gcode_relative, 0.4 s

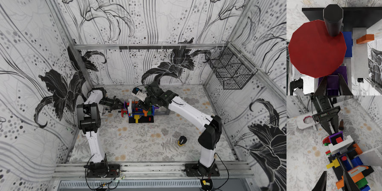R 336 85 255, 32 64 -70, 90 -44 0, 31. L 393 207 146, 2 -87 -49, 100 1 2, 15. Camera -129 58 895, 64 0 -77, -1 -100 -1

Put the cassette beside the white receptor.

T2 G91 G1 X-0.2 Y-6.2 Z-0.7 A0.1 B0.1 C0.0 S0.0
